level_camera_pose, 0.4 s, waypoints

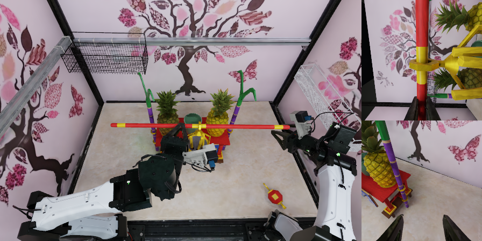R 384 573 423, -48 35 81, 85 -3 52, 54. L 4 428 321, 23 -1 97, 2 100 1, 11. Camera 880, 0 77 63, 100 0 0
R596643356452535581585497552054 L501607330523499597502600501011

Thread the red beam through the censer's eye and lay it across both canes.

R595645355450535579584500554054 L502593335520500598498600500000
